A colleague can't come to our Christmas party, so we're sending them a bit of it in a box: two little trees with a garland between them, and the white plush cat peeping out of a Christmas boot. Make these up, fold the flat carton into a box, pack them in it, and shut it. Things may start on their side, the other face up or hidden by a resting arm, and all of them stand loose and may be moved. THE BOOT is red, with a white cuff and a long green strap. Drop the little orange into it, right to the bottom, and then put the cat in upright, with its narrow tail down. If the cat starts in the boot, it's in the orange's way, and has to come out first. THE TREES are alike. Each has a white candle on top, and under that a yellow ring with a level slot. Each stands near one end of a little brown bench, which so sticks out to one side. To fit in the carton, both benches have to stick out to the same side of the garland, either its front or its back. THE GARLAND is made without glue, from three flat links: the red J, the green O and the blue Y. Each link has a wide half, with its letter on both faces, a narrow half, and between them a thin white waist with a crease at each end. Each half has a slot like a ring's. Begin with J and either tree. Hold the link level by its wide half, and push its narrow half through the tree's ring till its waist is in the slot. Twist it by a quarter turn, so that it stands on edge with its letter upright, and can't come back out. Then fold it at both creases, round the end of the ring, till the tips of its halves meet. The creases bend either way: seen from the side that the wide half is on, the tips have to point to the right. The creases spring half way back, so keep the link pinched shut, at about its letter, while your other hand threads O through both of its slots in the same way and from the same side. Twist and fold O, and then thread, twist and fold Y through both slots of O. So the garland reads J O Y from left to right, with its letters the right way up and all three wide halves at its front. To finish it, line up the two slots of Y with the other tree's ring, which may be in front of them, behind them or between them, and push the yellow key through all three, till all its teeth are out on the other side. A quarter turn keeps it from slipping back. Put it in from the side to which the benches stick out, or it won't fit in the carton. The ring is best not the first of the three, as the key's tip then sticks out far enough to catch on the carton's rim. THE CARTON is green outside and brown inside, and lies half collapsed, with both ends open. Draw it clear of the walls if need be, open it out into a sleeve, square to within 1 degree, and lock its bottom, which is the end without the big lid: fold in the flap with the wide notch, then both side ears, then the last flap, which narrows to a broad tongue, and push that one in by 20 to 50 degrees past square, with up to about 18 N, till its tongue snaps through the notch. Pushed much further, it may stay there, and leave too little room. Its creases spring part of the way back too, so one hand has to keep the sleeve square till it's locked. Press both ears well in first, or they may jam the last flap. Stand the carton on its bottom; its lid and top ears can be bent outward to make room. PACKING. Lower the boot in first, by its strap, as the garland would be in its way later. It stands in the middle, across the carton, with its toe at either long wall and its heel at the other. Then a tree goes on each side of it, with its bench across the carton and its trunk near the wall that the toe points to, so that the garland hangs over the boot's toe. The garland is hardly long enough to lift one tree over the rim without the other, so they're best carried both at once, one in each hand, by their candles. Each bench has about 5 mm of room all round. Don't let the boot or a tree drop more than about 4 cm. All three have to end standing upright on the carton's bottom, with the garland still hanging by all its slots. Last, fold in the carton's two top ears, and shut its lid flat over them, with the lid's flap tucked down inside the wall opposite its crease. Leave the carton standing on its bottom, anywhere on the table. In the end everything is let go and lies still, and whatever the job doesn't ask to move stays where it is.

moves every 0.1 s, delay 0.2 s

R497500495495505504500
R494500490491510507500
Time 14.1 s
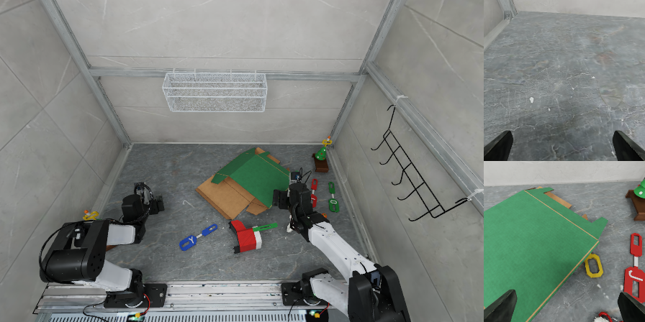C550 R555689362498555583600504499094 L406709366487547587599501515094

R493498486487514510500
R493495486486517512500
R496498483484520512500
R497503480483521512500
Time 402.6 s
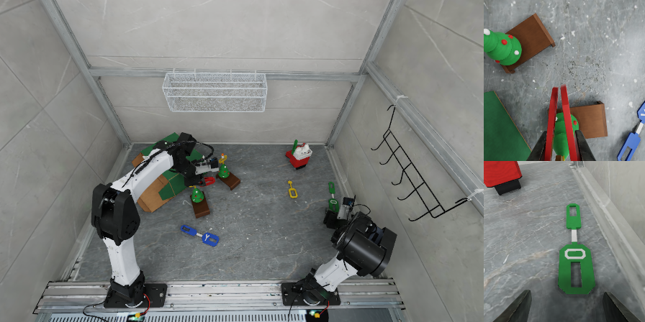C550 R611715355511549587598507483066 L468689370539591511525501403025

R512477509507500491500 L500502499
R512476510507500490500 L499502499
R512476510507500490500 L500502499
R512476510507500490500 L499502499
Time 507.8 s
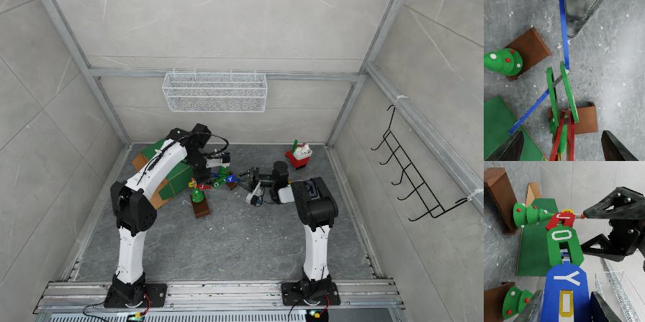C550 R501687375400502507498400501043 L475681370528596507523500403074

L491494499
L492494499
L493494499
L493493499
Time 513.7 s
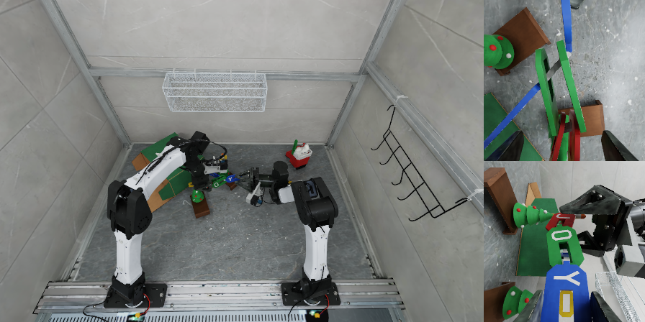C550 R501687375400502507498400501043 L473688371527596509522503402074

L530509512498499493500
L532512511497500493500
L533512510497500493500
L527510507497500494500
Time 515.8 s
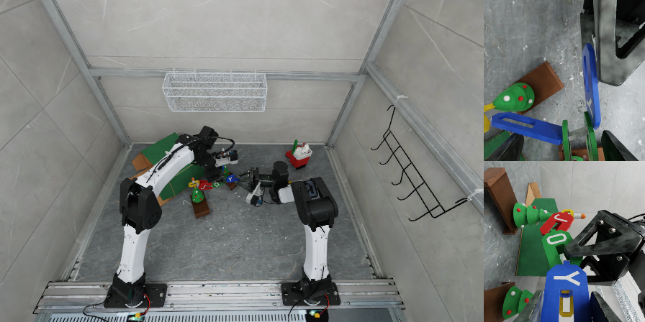C550 R501687375400502507498400501043 L487687379542590514523504403074

L509508499498500498500
L508508499497501499500
L508508498497501499500
L507508498497501499500
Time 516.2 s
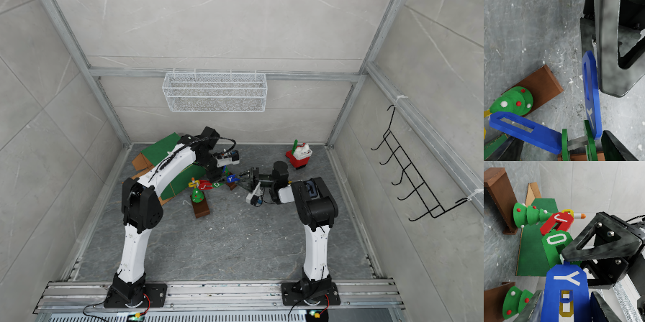C550 R501687375400502507498400501043 L488687379543589514523504403074

L507508498497501499500
L507508498497501499500
L507508498497501499500
L507508498497501499500
L507508498497501499500
L506507498
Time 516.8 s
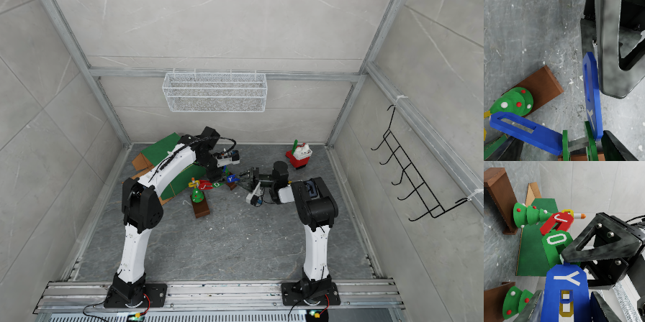C550 R501687375400502507498400501043 L489688380543589513523503403074

L504504498
L502500499
L501498499
L501498499
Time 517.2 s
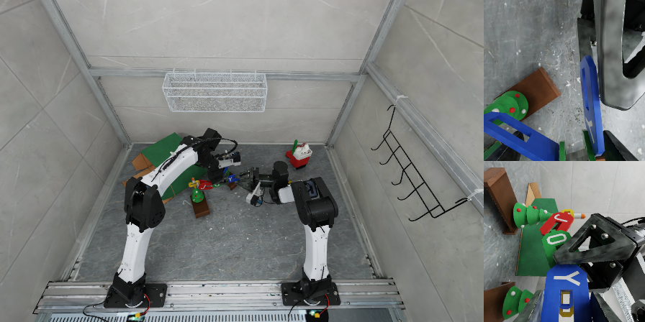C550 R501687375400502507498400501043 L490690379543589511522501403074

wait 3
L506498501501499497500
L510498502501500496500
L512498502501500495500
L512499502502500495490
L511500503502500495490
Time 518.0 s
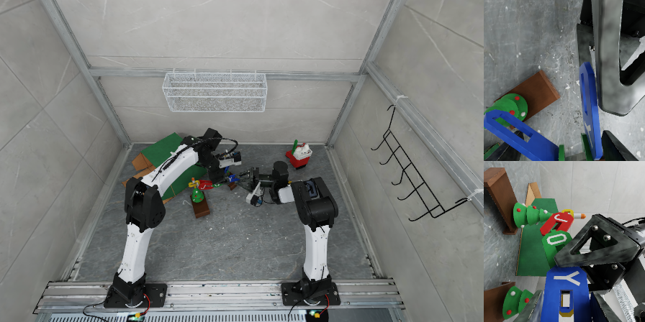C550 R501687375400502507498400501043 L492689379546588511523500403074

L508501501502500495486
L506501499501500495491
L503500496501500496486
L501495495501500496490
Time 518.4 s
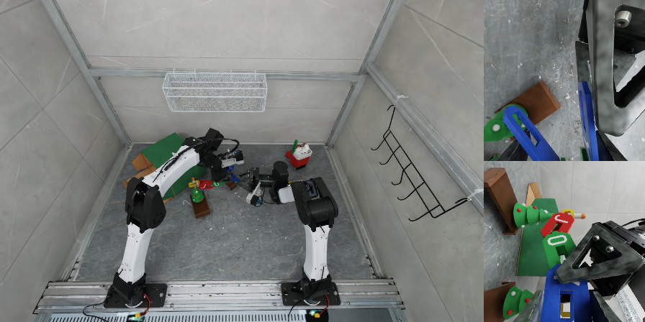C550 R501687375400502507498400501043 L495690380550586512523500403057

L501490495503500495486
L501485495504500495491
L500482496504500495495
L500481498504500496500
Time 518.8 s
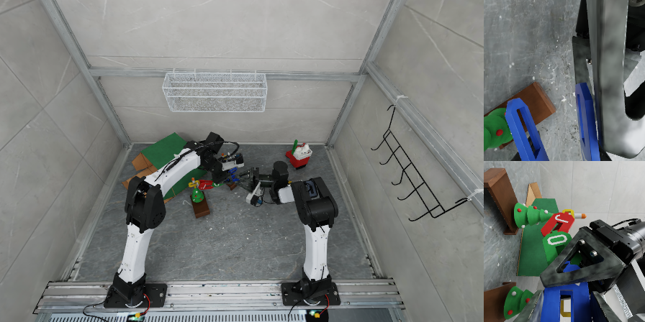C550 R501687375400502507498400501043 L495693378551585510523498403039

L500483498504500497500
L499484498504500498500
L499484498504500498500
L499484498503500498500
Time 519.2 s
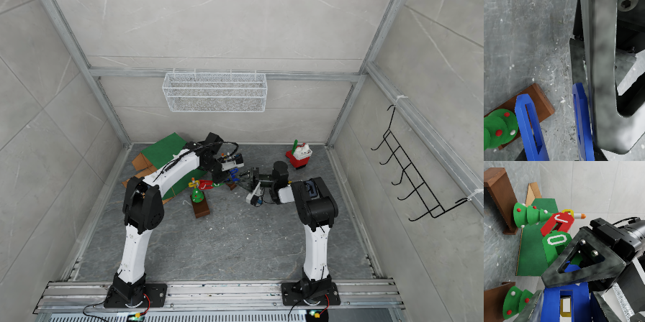C550 R501687375400502507498400501043 L496693378552585511523498403039

L499484498503500498500
L499484498503500498500
L499484498504500498500
L499484498504500498500
L499486498503500498500
L499489498502500498500
L499493498
L499493498
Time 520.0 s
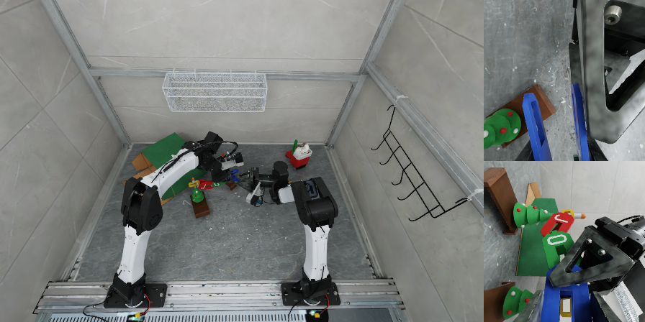C550 R501687375400502507498400501043 L496691378553584512523500403039

L499493498
L499493498
L499493498
L499493499
L499493499
L499493498
L499493499
L498493499
L499493499
L499493499
L499493499
R500500501500498500490 L499493499502500499495
R500500501500497500490 L499493499502500499495
R500500502500496500490 L500493499502500499493
R499500503500494500490 L500493499502500499495
R499500502501495500490 L500493500502499500493
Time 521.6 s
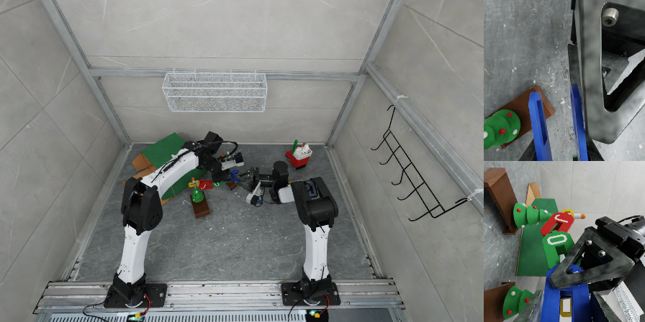C550 R501687375400502506498400501043 L496690378554584512522499403033

R499501501501496500490 L499493500502499500495
L499493500502499500485
L498493501503500500486
L498493501503499500488
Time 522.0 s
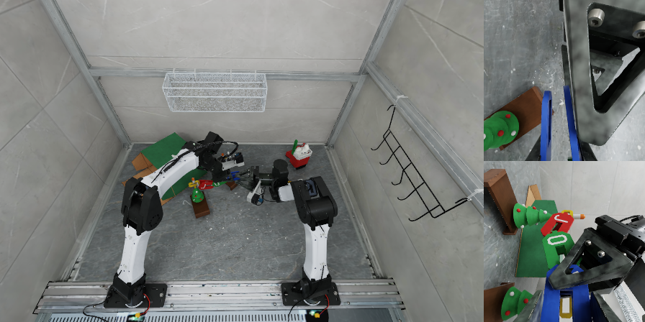C550 R501686375400502504498400501043 L497690378554584511523499403026

L498493501502499500488
L498493501502499500488
L498493501
L498492501
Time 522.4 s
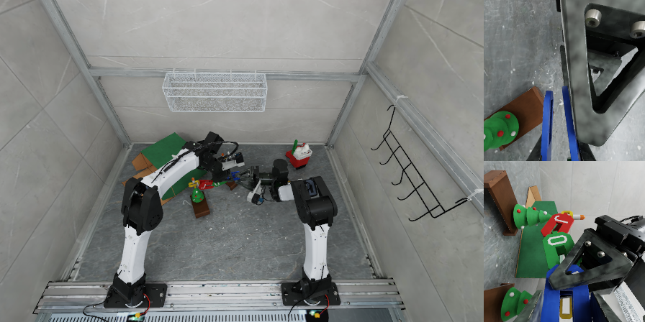C550 R501686376400502502498400501043 L497690378554584511522499403025

L498493501
L498493501
L498493501
L498493501
L498493501
L498493501
L498493501
L498493501
L498494501
L499495500
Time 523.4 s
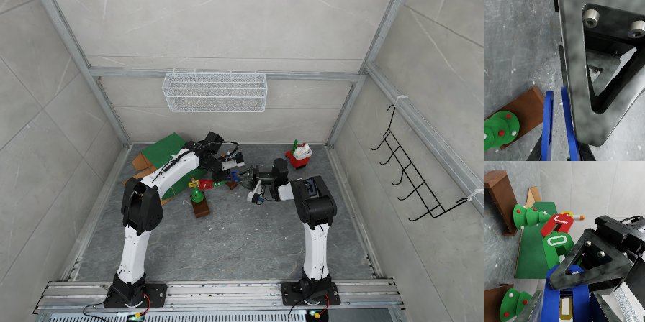C550 R501686376400502502498400500043 L497690378554584512523500403025

R500502499 L499495500
R500502499 L499495500
R500502499 L499495500
R501502499 L499495500
R501502499 L499495500
R500502499 L499495500
R500502499 L499495500
R500502499 L499495500
R501502499 L499495500
R500502499 L499496500
R500503499499500499520 L499496500
R500503499498500499520 L500496499
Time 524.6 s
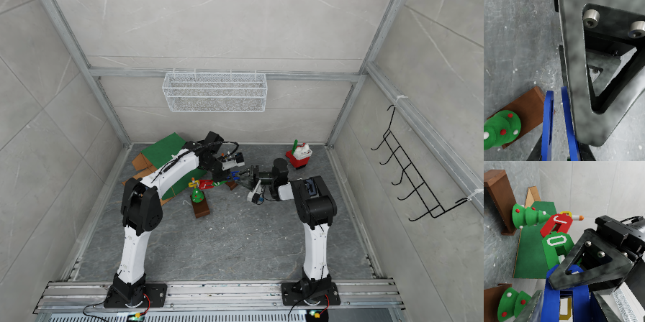C550 R501686376400501502499400499043 L497690378553584513523501403025

R501503499498500499518 L500497499
R501502500496501500500 L501503500
R500503500493501499500 L502505501
R500503500493501499500 L502505501
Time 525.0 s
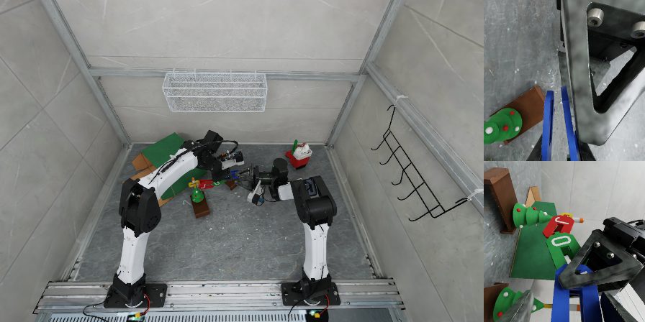C550 R501686375400501501499400494062 L496687377553584514524501403025

R513503497492509500500 L502505502
R526503495492517500500 L502505502
R534503494490522501500 L502505503
R539501499488525503500 L500503508
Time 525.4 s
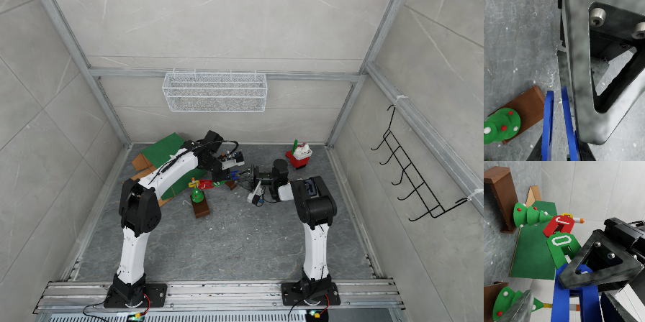C550 R504688372400502507498400495062 L497688376553584512523499403025

R534491506490525507500 L500506507
R531483508491524510500 L501510507
R525480509491521511500 L500512510500497500490
R522480510491518511500 L498512513500494500490
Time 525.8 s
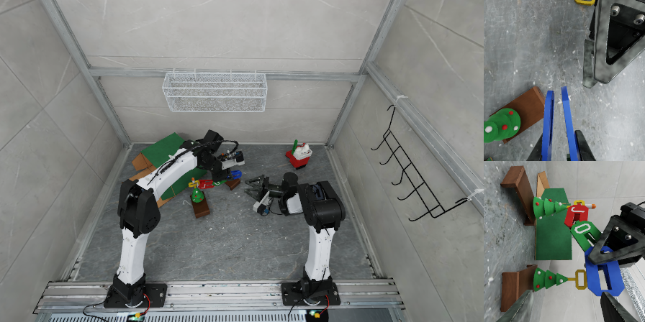C550 R513694370403503525499400508062 L497686376554583514523501403025

R518481509492516511500 L497513516500490500490
R517483509491514511500 L495514517500488501490
R521488508487516511500 L493517522499483501490
R525492509483518512500 L491518526499479501490
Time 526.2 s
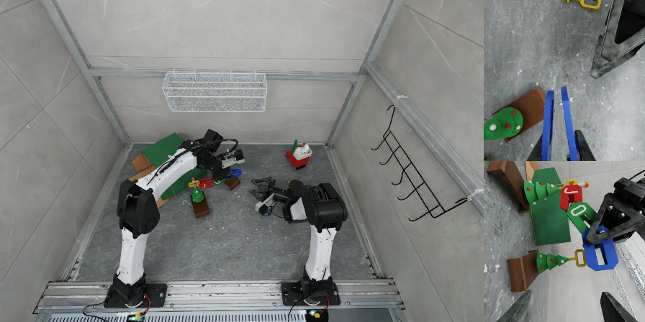C550 R518693371407500537507401516062 L497685378554582517530501405025

R528495508480520513500 L489519529498475502490
R529493509480521513500 L488518531499473502490
R529491510481522514500 L487517532499472502490
R529489510482522515500 L487518533499472502490
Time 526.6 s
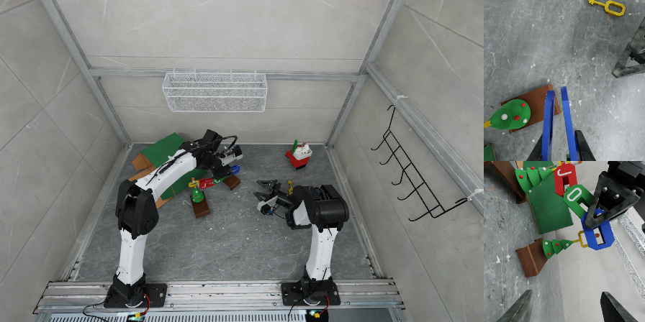C550 R525697371414502551517407532062 L495685383549583527549499413025

R530491510481522516500 L490519526499479502490
R531492509481523517500 L493519520500487502490
R532491509482523518500 L496519516500493502490
R532493509483523519500 L498520513500496503490
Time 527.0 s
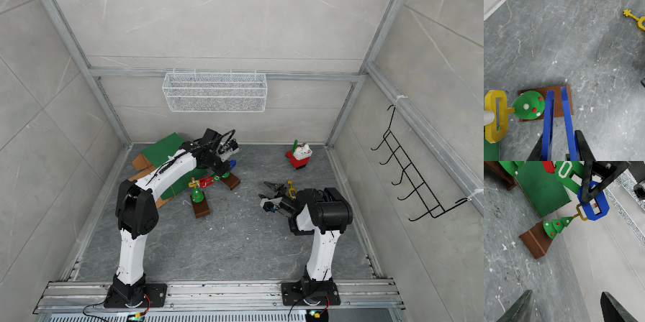C550 R532699372424506565532416545062 L492685388543583536567498425025

R532494509483523520500 L498520512500498503490
R532494508484524520500 L498520512500499503490
R532493508486524521500 L499520511500499503490
R533493508487524521500 L499520511
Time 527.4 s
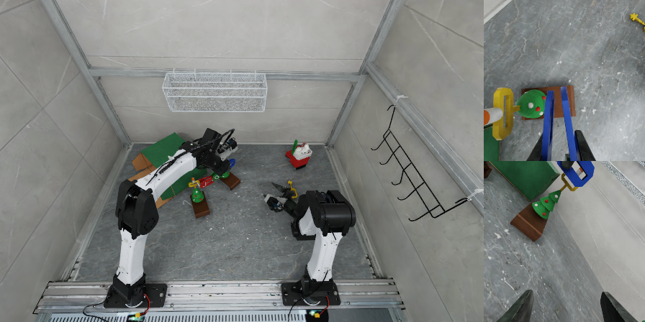C550 R540703372438511578553432551062 L492685388542583537568498427025

R534494508488524522500 L499520511
R534494507489524522500 L499520511
R534493506490524522500 L499520511
R534493506490524522500 L499520511
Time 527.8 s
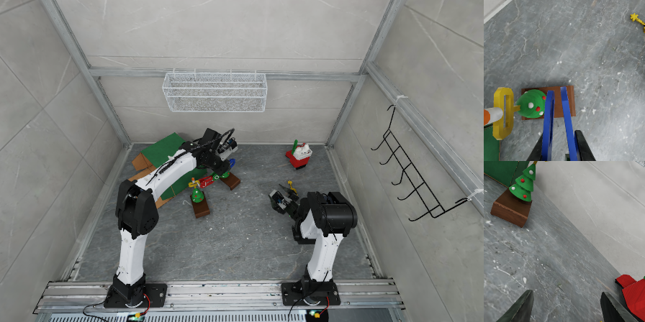C550 R546705373451515586569446549062 L492685388542583537569498427025

R534494505489524522500 L499519510
R534495505487523521500 L499518509
R534497504486523521500 L500513506
R534500503484523520500 L500506504
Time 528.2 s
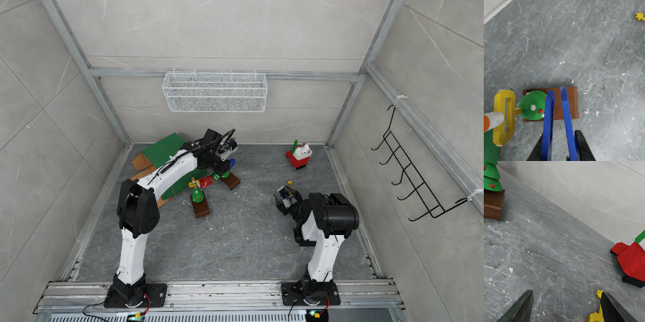C550 R554707374465520592584463540062 L491688390540583538570499428025

R525501502488518516500 L501504503
R523502502489517515500 L501504503
R522500503490516514500 L501504503
R523496505491516514500 L501504503
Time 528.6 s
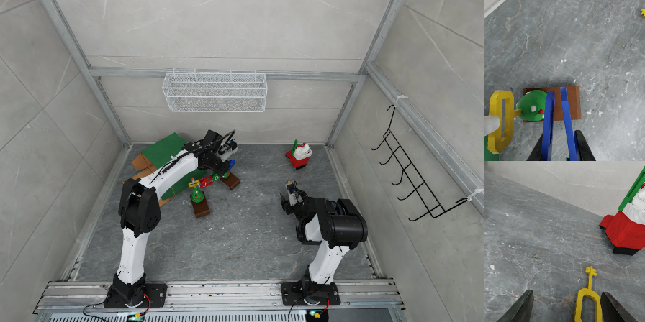C550 R560710373476531592593479531062 L491689390540584538570499428025

R519489507496513511500 L501504503
R516490506497512510500 L501504503
R515492505497511509500 L501504503
R515490505497512510500 L501504503
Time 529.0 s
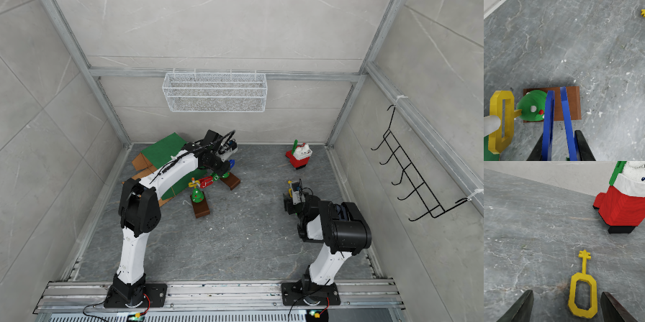C550 R564713373482540590597489524062 L491689390540584538570499428025

R517486507498512509500 L501504502
R517486507499513509500 L500504501
R515486507500511508500 L500503501
R511486506501509507500 L500503501
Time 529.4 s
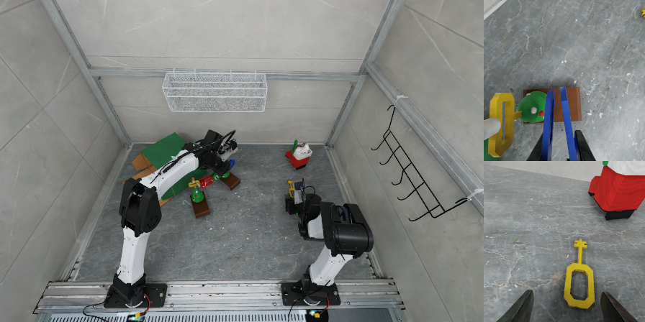C550 R567714373486545588598495518062 L491689391540584538570499428025

R509484506503508506500 L500503501
R508481507505507505500 L500503501
R508480508506506504500 L500503501
R507479508506506504500 L500503501
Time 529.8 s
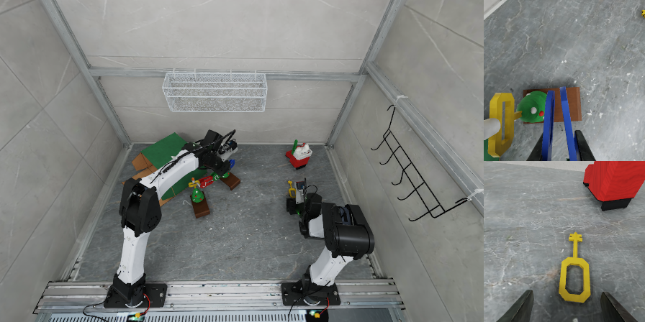C550 R568715373487548587599498516062 L491689391540584538570499428025

R507479508506506503500 L500503501
R507479508506506503500 L500503501
R507479509506506503500 L500502501
R506479509506506503500
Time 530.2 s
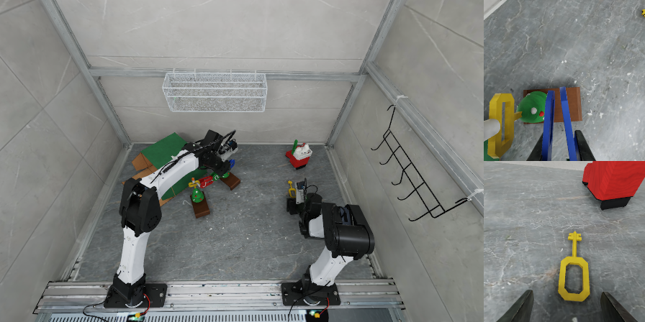C550 R568715373487548587599498516062 L491689391540584538569500428025

R506479509506506503500
R506478509507506504500
R506478509507506504500
R506478509507505504500
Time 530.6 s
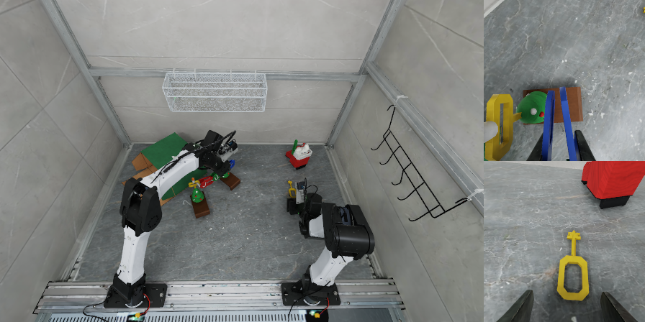C550 R568715373488548587599498515062 L491690391540584538569500428025

R506478509507505503500
R506478509507505503500
R506478509507505503500
R506478509507505503500
R506478509507505503500
R506478509507505503500
R506478509507505503500
R506480509506505503500
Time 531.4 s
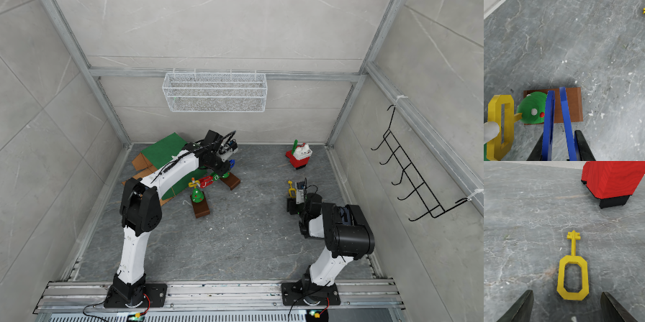C550 R568715373488548587599498515062 L491690391540584538569500428025

R505486506504504502500
R503493503502503501500
R502498501
R502498501
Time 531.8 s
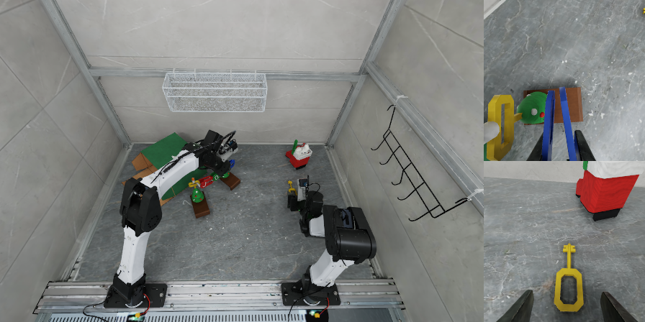C550 R569710375490544589599500512062 L491690391540584538569500428025

R501498501
hold
R500506507
R500513512
R500517515
R500518512
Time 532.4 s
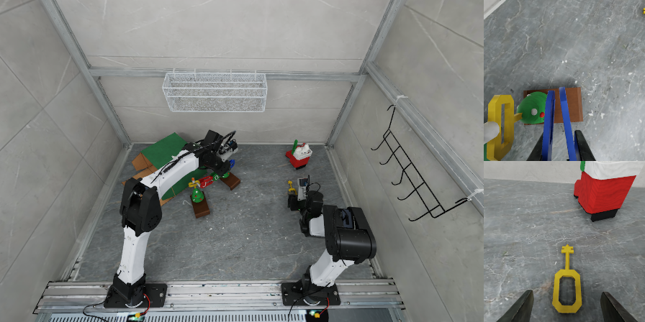C550 R570713377491544589599500511062 L491690391540584538569500428025

R499512510
R499509509503501500500
R499507508503501500500
R498507505
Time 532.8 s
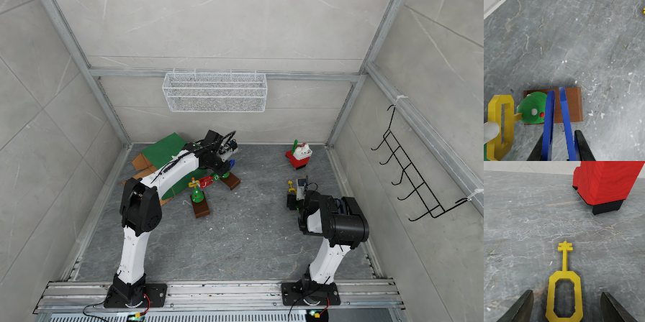C550 R570718379491545589600500510062 L491690391540584538569500428025

R497508504
R497509502
R497511502
R497507501
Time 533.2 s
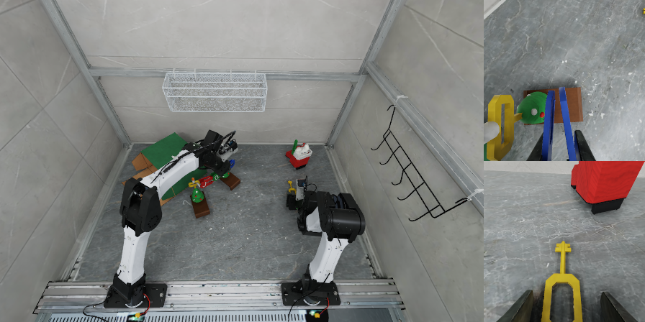C550 R570720380492544590600500509062 L491690391540584538569500428025

R497506500
R497506499
R497507499
R497507499
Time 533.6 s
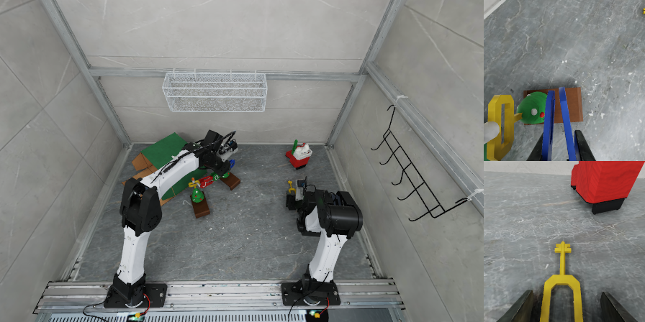C550 R571720381492542590600500509062 L491690391540584538569500428025

R497507499
R497506498
R497506498
R497506498
R497507498
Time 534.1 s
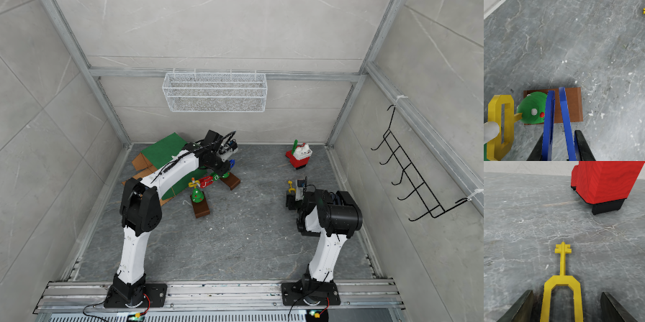C550 R570720381492542591600500509062 L491690391540584538569500428025

R498506498
R498506498
R498507498
R498506498
R498506498
R498507498
R498506498
R498506498
R498506498
R498506498
R498506498
R498506498
R498506498
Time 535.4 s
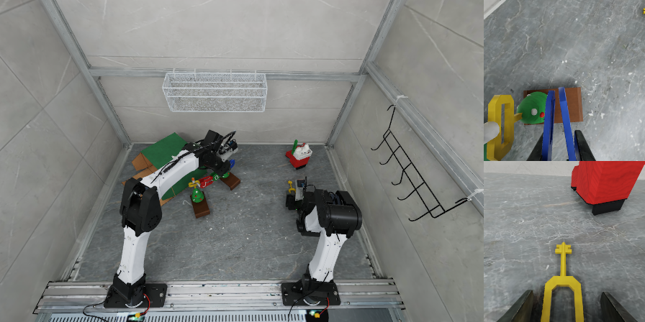C550 R570720381492541591600500509062 L491690391540584538569500428025

R498506497
R499506497
R499506497
R500506497
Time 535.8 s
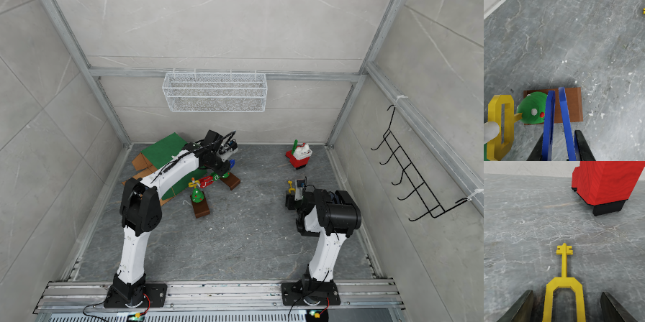C550 R570720381492541591600500509062 L491690391540584538569500428025

R500508495
R500510494
R500510494
R500510493497500500500
R500510493496500500500
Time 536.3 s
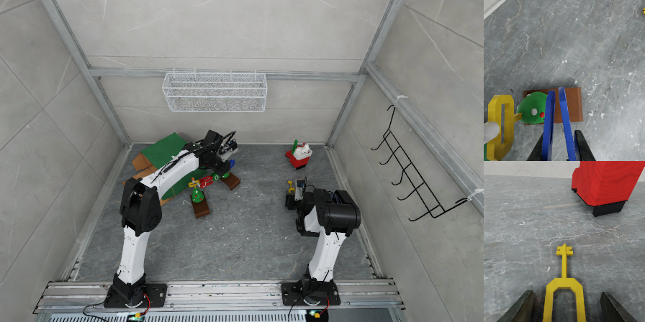C550 R570720382492540591600500509062 L491690391540584538569500428025

R500510493496500500500
R500510492496500500500
R500511492496500500500
R500510492496500500500
R500510492496500500500
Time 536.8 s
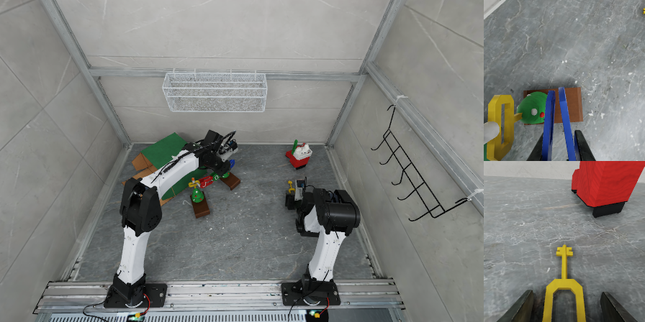C550 R570720382492539592600500509062 L491690391540584538569500428025

R500510492495500500500
R500511492495500500500
R500511492495500500500
R500510492495500500500
R500511492495500500500
R500510492495500500500
R500510492495500500500
R500510492495500500500
R500511492495500500500
R500510492495500500500
R500510492495500500500
R500510492495500500500
R500510492495500500500
R500510492495500500500
R500510492496500500500
R500510493496500500500
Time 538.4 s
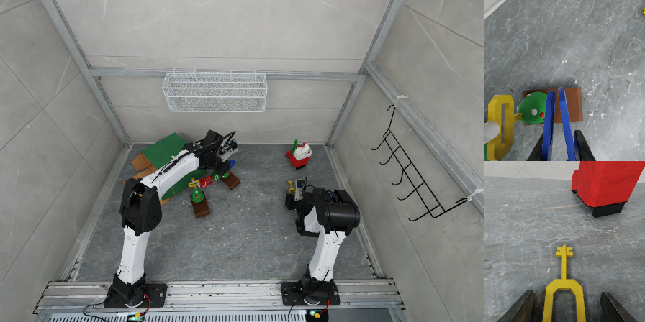C550 R570720382492539592600500509062 L491690391540584538569500428025

R500510493496499500500
R500510494496499500460
R500510494496499500460
R501510495496500499460
